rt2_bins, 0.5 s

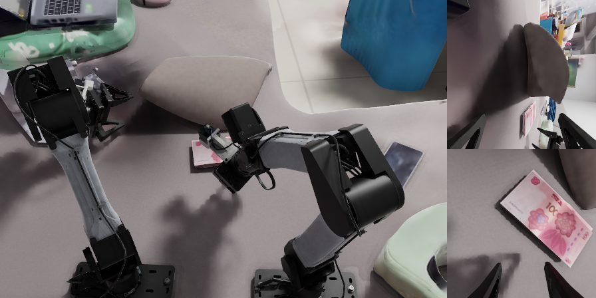R 259 -25 44, 42 27 -87, 76 -62 17, 57. L 418 250 73, 56 -74 -37, 11 -38 92, 93. Camera -373 -36 871, 65 3 -76, 4 -100 0

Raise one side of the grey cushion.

0 120 127 121 166 108 72 72 128 128 128 127 129 128 1
